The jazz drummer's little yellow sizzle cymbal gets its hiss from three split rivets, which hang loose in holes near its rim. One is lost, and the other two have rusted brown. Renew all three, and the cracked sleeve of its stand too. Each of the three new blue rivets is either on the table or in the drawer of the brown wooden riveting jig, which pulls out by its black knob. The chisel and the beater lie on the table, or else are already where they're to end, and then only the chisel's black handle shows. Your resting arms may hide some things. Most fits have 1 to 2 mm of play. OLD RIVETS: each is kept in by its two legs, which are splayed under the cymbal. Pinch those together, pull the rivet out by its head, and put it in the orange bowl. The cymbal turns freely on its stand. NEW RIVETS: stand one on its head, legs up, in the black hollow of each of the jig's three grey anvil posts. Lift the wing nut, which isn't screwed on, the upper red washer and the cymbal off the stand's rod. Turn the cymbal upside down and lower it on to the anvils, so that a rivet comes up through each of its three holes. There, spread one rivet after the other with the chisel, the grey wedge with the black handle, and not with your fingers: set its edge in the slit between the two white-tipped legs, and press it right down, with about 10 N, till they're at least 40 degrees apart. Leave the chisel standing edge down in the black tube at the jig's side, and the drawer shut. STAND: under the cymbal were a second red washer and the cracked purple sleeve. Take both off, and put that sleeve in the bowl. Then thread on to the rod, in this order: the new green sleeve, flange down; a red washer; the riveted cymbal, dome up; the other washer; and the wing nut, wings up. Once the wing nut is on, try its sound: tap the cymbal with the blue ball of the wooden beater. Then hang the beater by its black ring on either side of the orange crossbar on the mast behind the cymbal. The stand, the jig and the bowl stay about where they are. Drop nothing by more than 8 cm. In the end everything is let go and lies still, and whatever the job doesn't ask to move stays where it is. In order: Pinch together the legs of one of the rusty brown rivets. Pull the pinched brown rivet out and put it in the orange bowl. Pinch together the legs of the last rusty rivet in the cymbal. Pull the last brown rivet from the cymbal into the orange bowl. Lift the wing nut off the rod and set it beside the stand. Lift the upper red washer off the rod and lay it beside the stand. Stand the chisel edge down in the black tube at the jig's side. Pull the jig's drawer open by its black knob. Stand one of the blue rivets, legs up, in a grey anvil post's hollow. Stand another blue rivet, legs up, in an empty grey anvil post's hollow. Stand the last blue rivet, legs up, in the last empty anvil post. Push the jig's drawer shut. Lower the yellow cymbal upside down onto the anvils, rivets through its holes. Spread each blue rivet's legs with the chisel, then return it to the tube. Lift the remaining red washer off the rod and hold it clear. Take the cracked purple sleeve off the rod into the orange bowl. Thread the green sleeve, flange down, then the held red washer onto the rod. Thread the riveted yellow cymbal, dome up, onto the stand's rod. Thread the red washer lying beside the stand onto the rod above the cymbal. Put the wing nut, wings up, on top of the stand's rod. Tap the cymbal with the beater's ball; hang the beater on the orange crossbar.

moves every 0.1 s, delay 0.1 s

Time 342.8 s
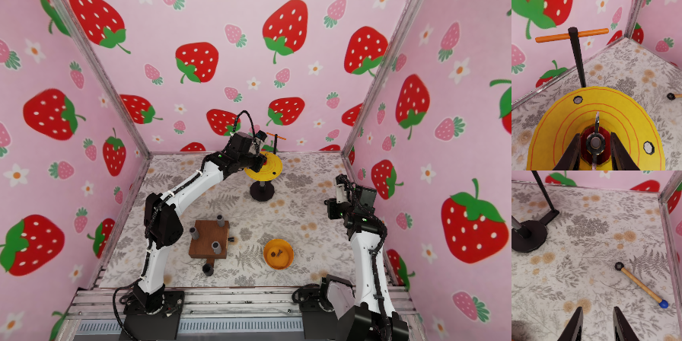C550 R571675356492566574599500510030 L507663402554557562575500434027

L499501500499500501494
L499500500500500500494
L499498500500500500494
L499497499500500500494
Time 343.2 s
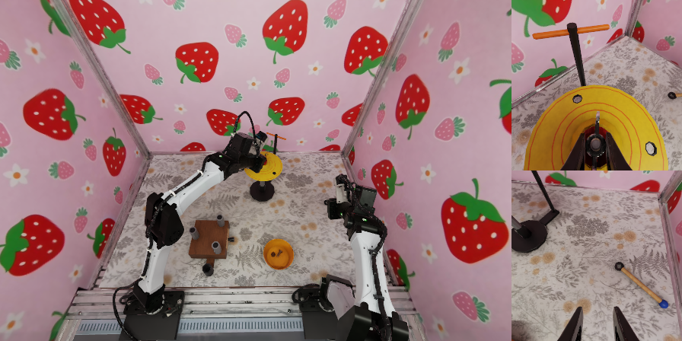C550 R571675356492566574599500510030 L507664403554557562575500434019

L499497499500500500494
L499497499500500500495
L499497499500500500495
L499497499500500500507
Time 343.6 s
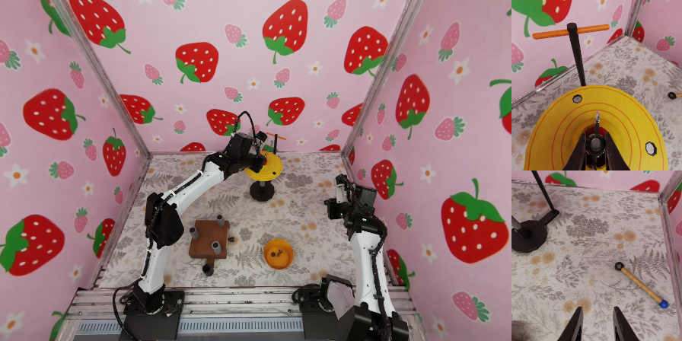C550 R571675356492566574599500510030 L507664403554557562575500434018

L499497499
L499497499
L499497499
L500497499
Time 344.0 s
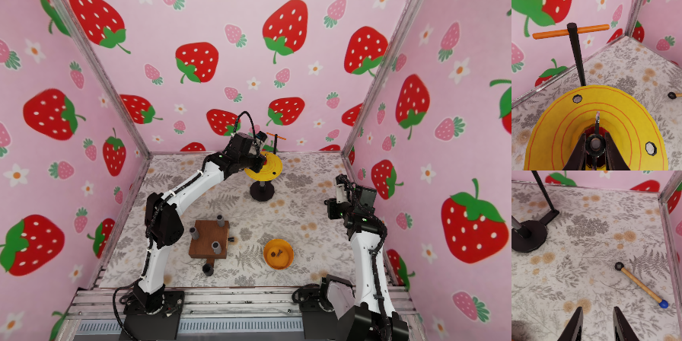C550 R571675356492566574599500510030 L507664402554557562575500434018

L500497499
L500497500
L499497500
L500498500
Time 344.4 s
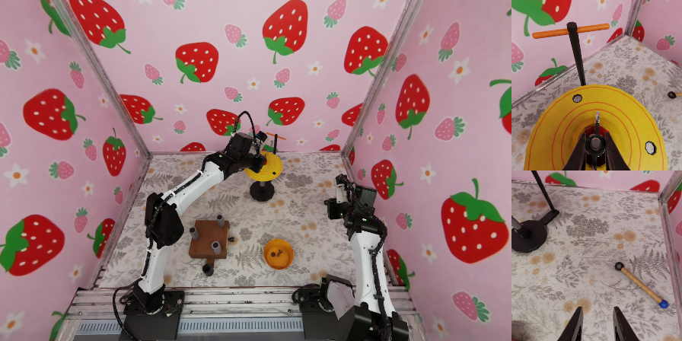C550 R571675356492566574599500510030 L507664402554558561575500434018

hold
L500498500
L500498500
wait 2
L500487500501500500505
L500477500
L500469500
L499472499
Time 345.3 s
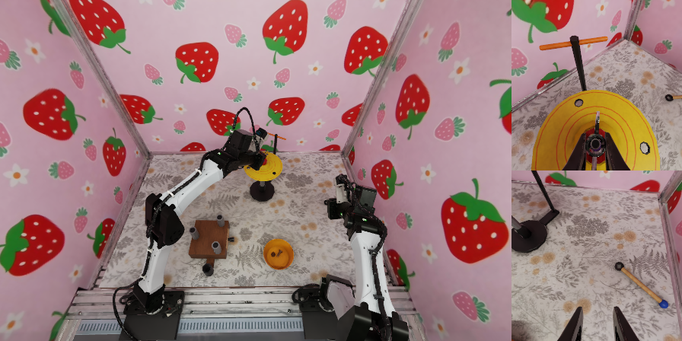C550 R571675356492566574599500510030 L507657402555556563575500434018

L496492489497500502500
L494512479495501504500
L491533469494502505500
L490527462497502503500
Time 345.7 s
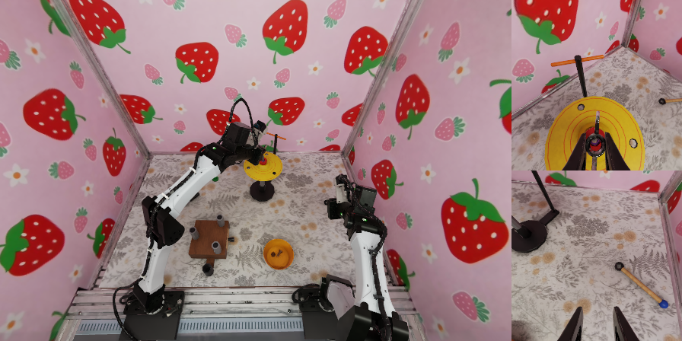C550 R571675356492566574599500510030 L505656397553560559575500433018

L491511462503502498500
L497490479508501494500
L499489483509501492500
L500498483508501493500
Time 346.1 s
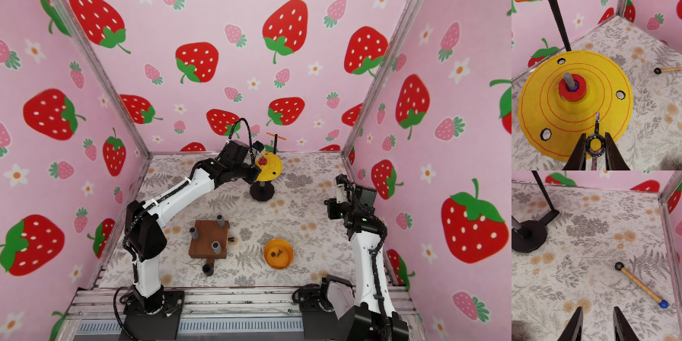C550 R571675356492566574599500510030 L502663386553564556573500431018

L496514474505501495500
L499509481505501496500
L501509483505501494500
L502510486506500493500
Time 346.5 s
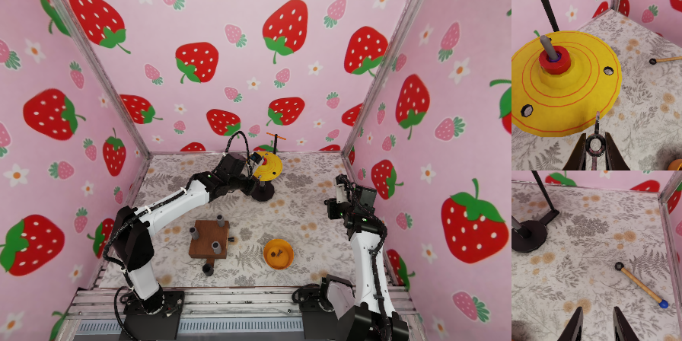C550 R571675356492566574599500510030 L501670377555563555570500429018

L499520480505500494500
L501512486505500495500
L504513490505500494500
L506515494506500493500
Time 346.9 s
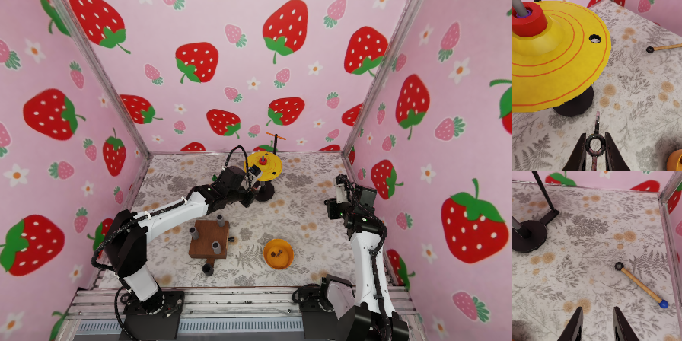C550 R571675356492566574599500510030 L500679371556563554569500428018

L505526492505500494500
L504519494505500495500
L507520498505500495500
L510524502505499494500
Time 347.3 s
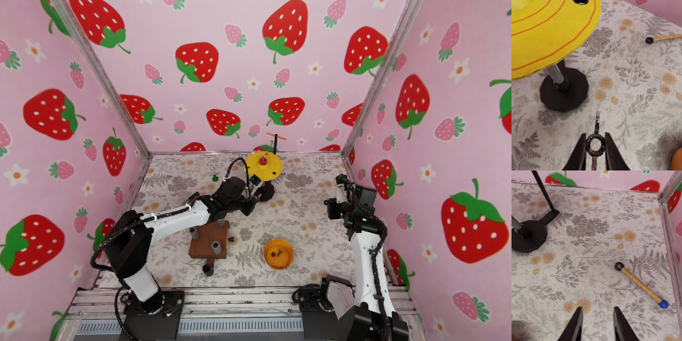C550 R571675356492566574599500510030 L500688367557562554568500427018

L510537501504499495500
L508536500502499497500
L508538502
L510535506503499496500
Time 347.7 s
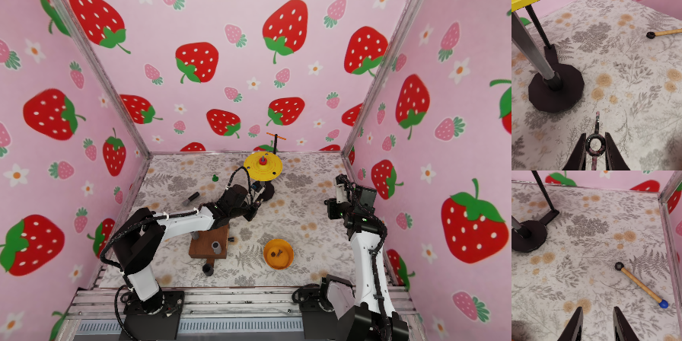C550 R571675356492566574599500510030 L502697367558561554568501427018

L511536507503499496500
L509542505502500497500
L508539504
L507531505502499497500
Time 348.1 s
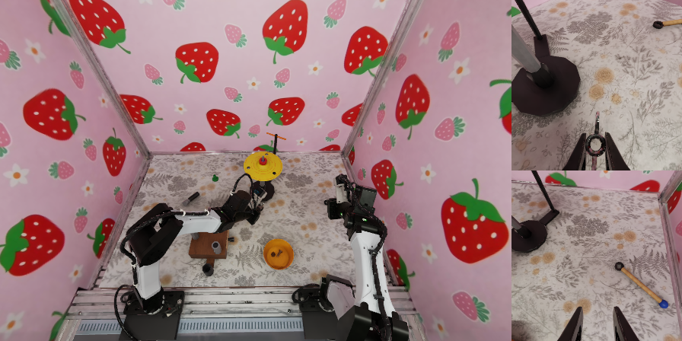C550 R571675356492566574599500510030 L505709369558560554568501427018

L506525504502500497500
L504516502502500497500
L503514501502499497500
L502513500502499497500
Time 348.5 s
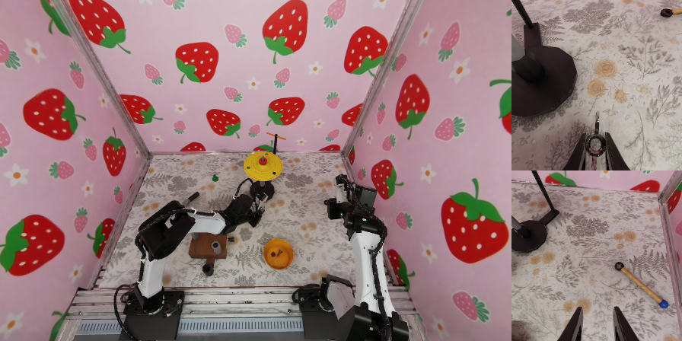C550 R571675356492566574599500510030 L506716370559560555568501427018

L501516499502499497500
L500518498
L499518498
L498518497
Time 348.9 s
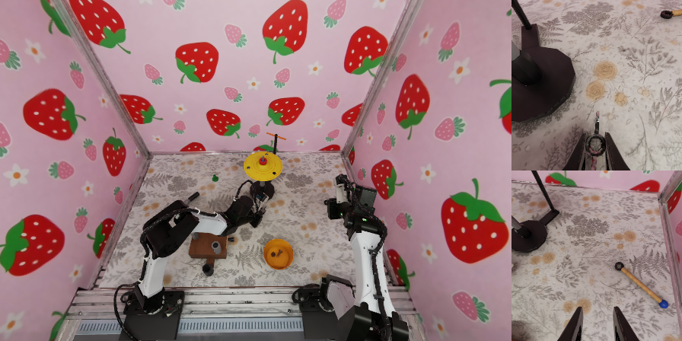C550 R571675356492566574599500510030 L507718370560558555568501426018

L497518497
L497517497
L496515497
L496512497
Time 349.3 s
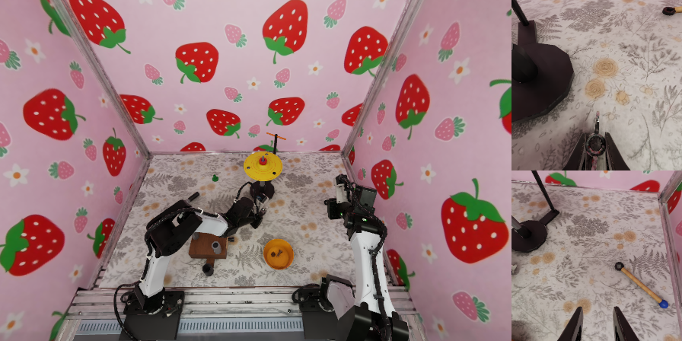C550 R571675356492566574599500510030 L508720371560558556568501426018

L496510497
L496510496
L496511496
L496510497
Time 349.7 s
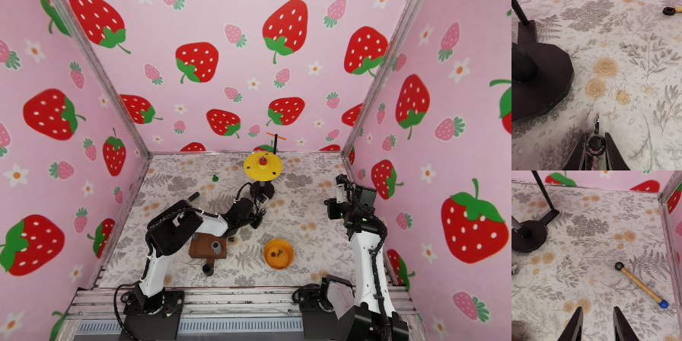C550 R571675356492566574599500510030 L507721370560557556568501427018

L498506498499500500526
L500501500500500500526
L501499500500500500516
hold
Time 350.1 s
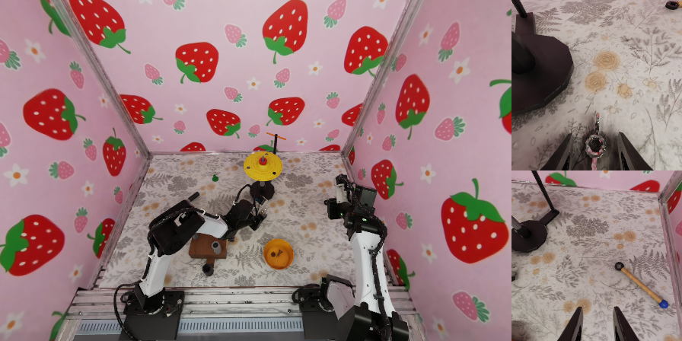C550 R571675356492566574599500510030 L507723370560557556568500427043

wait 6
R488497508500498500500 L497490498
R475494516500496500500 L494478497
R472492519500496500500 L493473496
R471489522500497500505 L489460497501499499500
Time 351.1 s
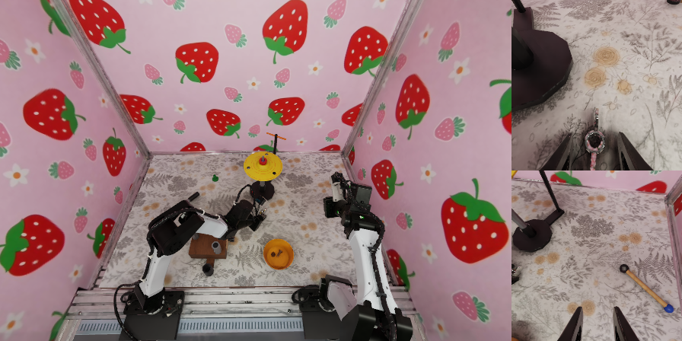C550 R566675359489567573599500515030 L506722369559559555568500427043

R473487523501499500505 L485457498501498499500
R469486526501499500500 L479459497500497500500
R478490519 L481471498499497500500
R479490520501501500505 L474476498499495501500
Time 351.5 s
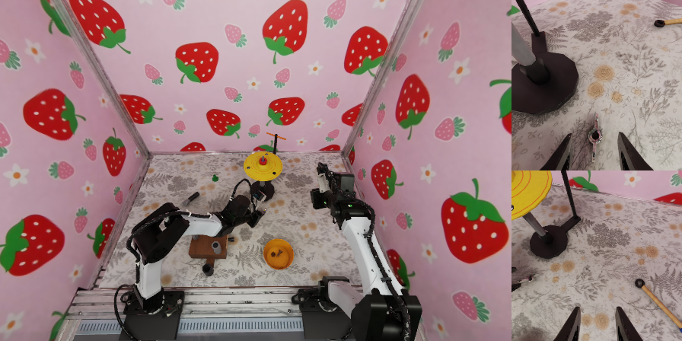C550 R554671366483568571597500522035 L504708368560557557569500427043

R477490521500500500505 L467478497498493502500
R469487526500498500500 L461474495498492502500
R476491520 L469474498499494500500
R476492518500499500506 L468475499499493500500
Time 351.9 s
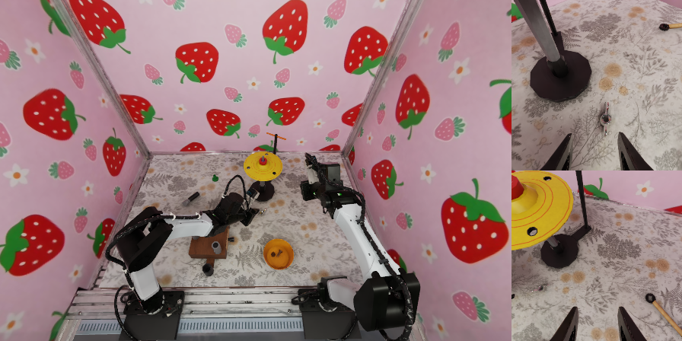C550 R545668373481568571596500526039 L495701367556558559573500432043

R475492519499499500506 L464481497498493501500
R467489524499497500500 L456482494497491502500
R475493517 L465484496498493501500
R476496515498499500505 L465483496499493501500
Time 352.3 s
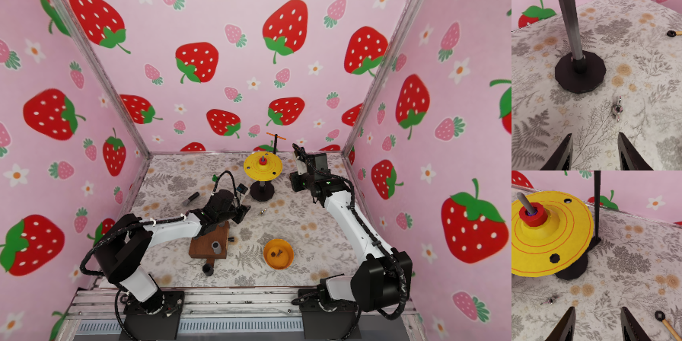C550 R537664380478567571595499530044 L487696366552559562577500436043

R474497515497499500505 L462486495498493501500
R467494520497497499500 L454487493497491502500
R475497515497498499500 L463488495498493501500
R476499514497498499500 L465488494499493501500
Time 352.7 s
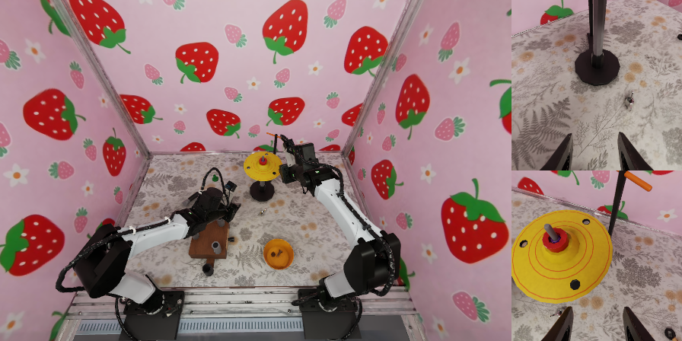C550 R526661387475567570594500535049 L475690365547559566582499443043

R475499514496498499500 L462492492498493501500
R467496519496497499500 L454492491497491502500
R474499514496497499500 L463492493498493501500
R477502511496498499500 L464491493498493501500
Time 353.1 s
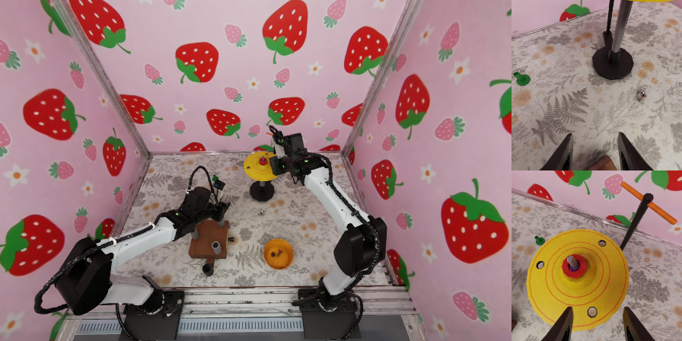C550 R516657394472567568592500539049 L464686364541560569586499449043

R478503510495498498500 L461495491497493501500
R472500514496497498500 L453496490497492502500
R479503509496498499500 L451493489498492501500
R490509501495499498500 L453493488497492501500
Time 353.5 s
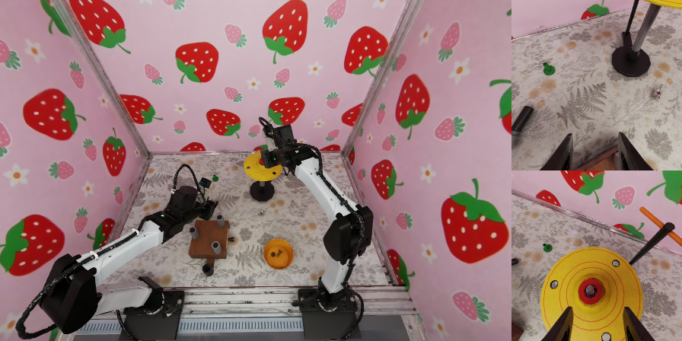C550 R510655398469567567591500542049 L453684364534561572590499457043

R500511496495501498500 L454495487497493502500
R500509497496501499500 L455498487496494502500
R500508499497501499500 L455499486496495503500
R499508499 L456500486496495502500
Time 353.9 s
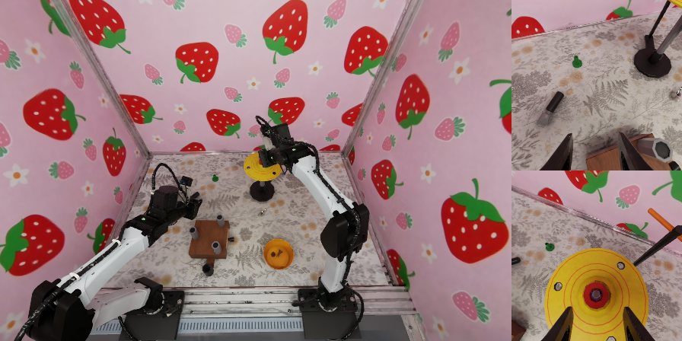C550 R509655398470569566591500542049 L438680362526561575595499469043

R499507499 L458499485496496502500
R499505500 L459498485497496502500
R499503500 L460498485497496502500
L461496486497496502500
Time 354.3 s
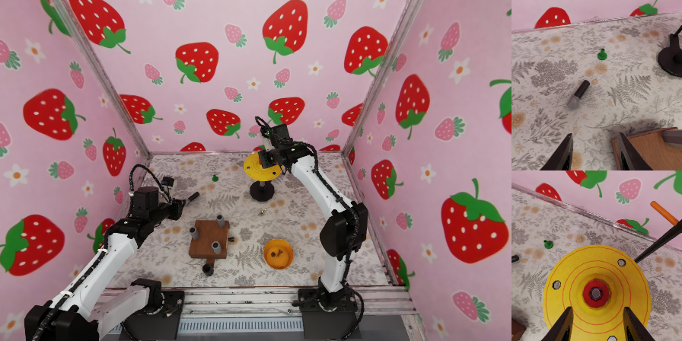C550 R509657398471571564591500541049 L420679360515564576598499481043

L463494487498497501500
L468492489499498501500
L477488492501500501500
L484485495502502501500
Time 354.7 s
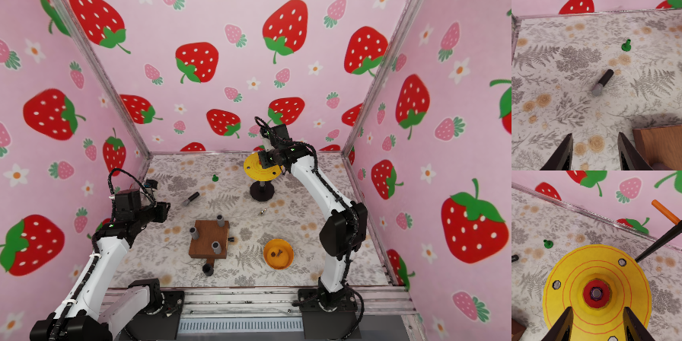C550 R509657398471571564591500541049 L408680357508567574599499490043

L487485496502502501500
L488486496
L491488497502502501500
L493490497
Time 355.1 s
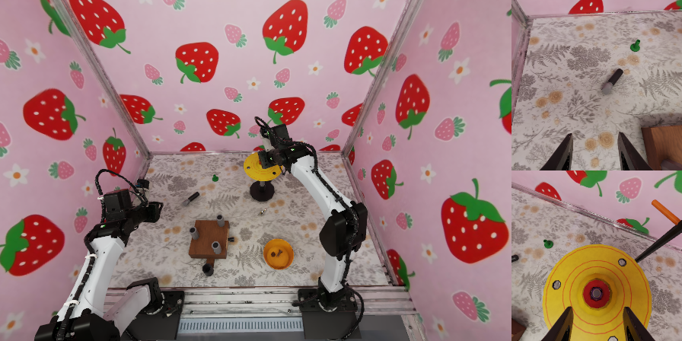C550 R509657398471571564591500541049 L402678356506567574600500492043

L494490498502502500500
L493489498
L494489499502501500500
L495489499
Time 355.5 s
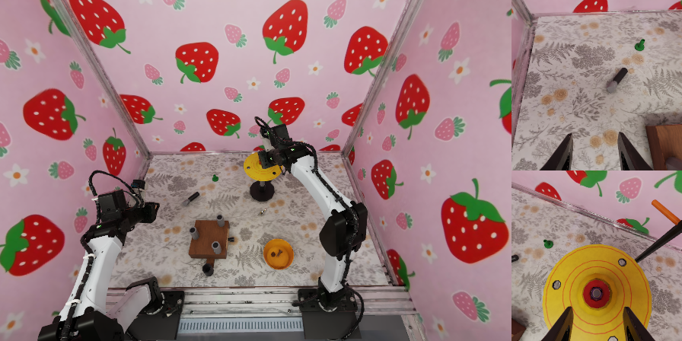C550 R509657398471571564591500541049 L399678355505568573600499494043

L498490499502502501500
L500491499502503501500
L501491500502503501500
L501491500503503500500
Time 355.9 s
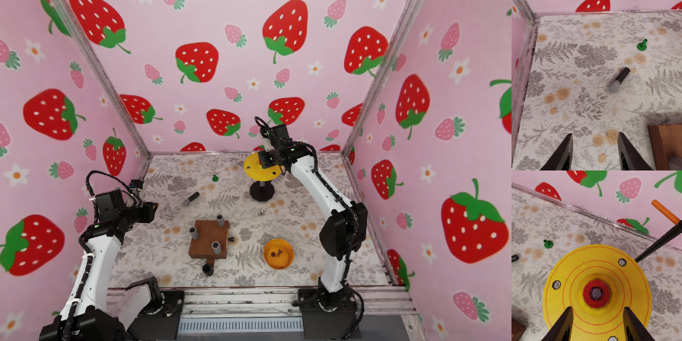C550 R509657398471571564591500541049 L398678355504568573600500494043

L501490500503502500500
L501490500503502500500
L502491500503502501500
L501493500
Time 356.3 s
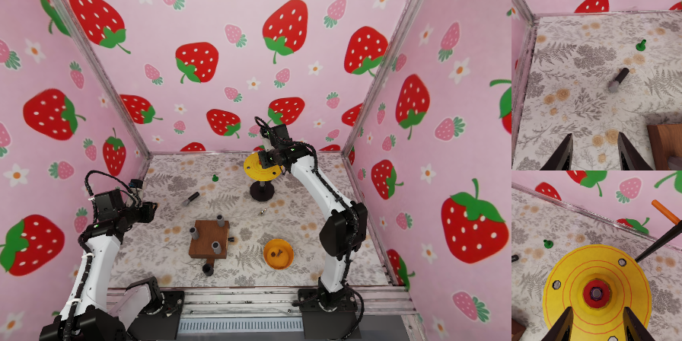C550 R509657398471571564591500541049 L398677355505567574600500493043

L501496499
hold
hold
hold
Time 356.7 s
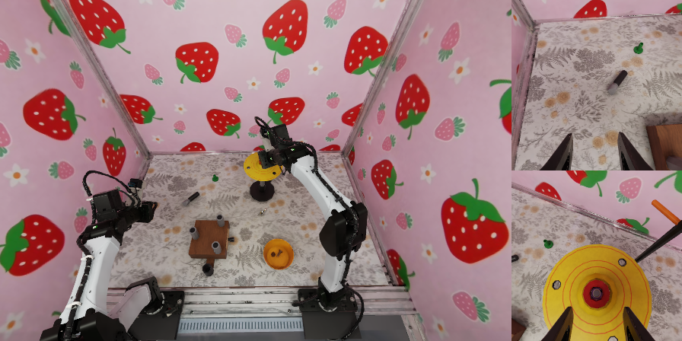C550 R509657398471571564591500541049 L398675355506566575600500492043

hold
R497506505501500501500
R495512509502500501500
R494516511
R495523509
R496524507
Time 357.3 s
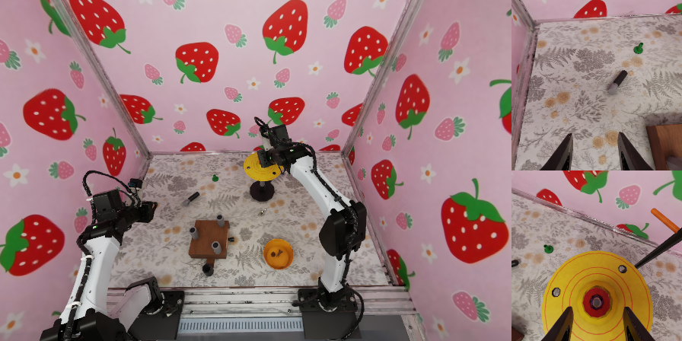C550 R507658401470568567591500541049 L398675355506566575600500492043

R498522505
R499518503
R499517503
R500518502497500499500
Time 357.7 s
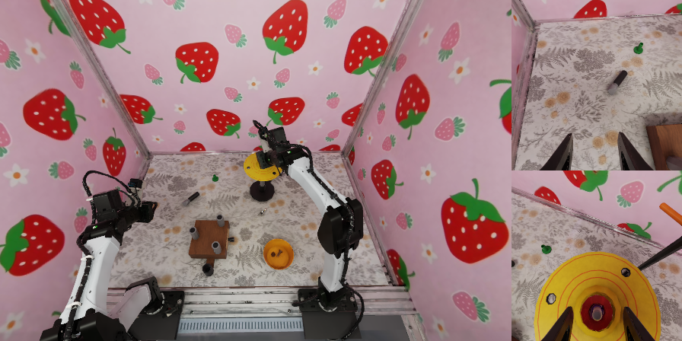C550 R507661402470568567591500541049 L398675355506566575600500492043

R500520502497500498500
R500521501496500498500
R501519500497500498500
R501516499497500499500
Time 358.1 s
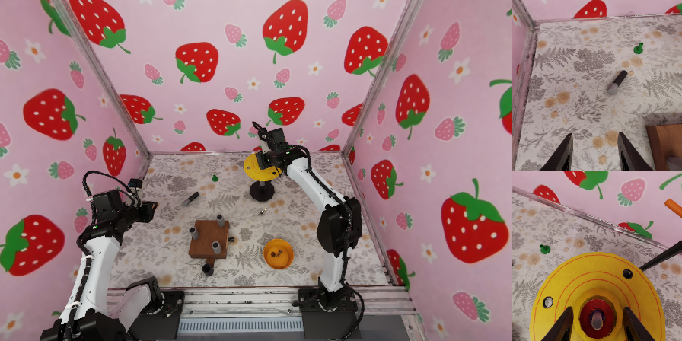C550 R506664403470569566591500541049 L398675355506566575600500492043

R501513498
R501511499
R501511498498500499495
R501511498498500499495
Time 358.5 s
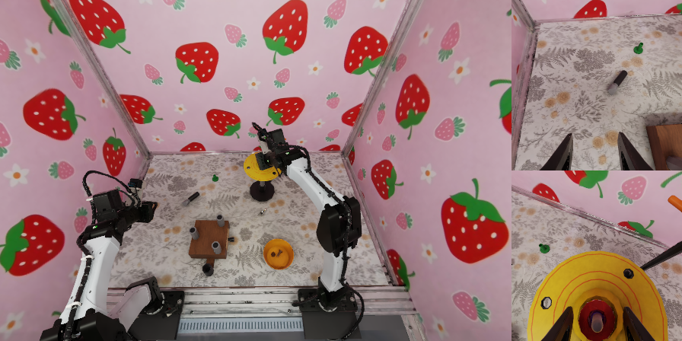C550 R506665403470569566591500541048 L398675355506566575600500492043

R501510498497500499494
R501506499498500499494
R501503500499500499494
R501501500499500500494
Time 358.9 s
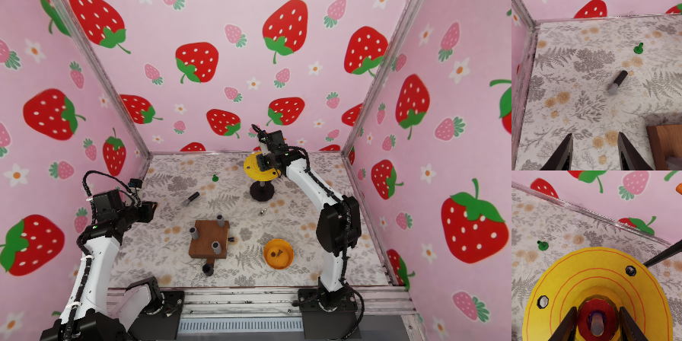C550 R506667403470570565591500541039 L398675355506566575600501492043

R501500499499500500494
R501500499500500500494
R501500499500500500494
R501500499500500500495
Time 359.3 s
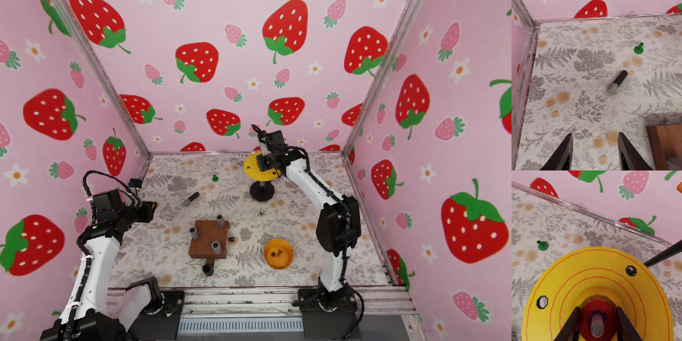C550 R506667403470570565591500541034 L398675355506566575600501492043

R501501499499500500495
R501501499499500500507
hold
hold
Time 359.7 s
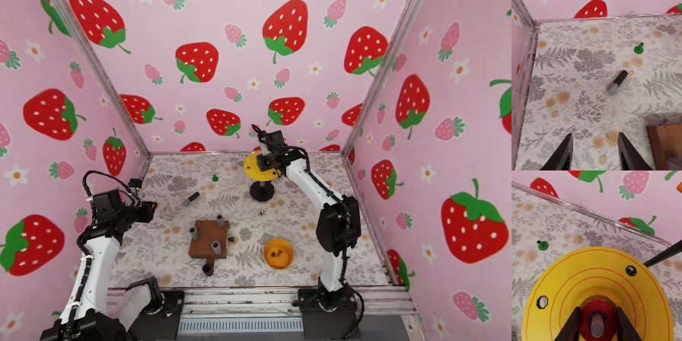C550 R506667403470570565591500541034 L398675355506566575600501492043

hold
R501490499500500499505
R500480499
R500470499
R500462499
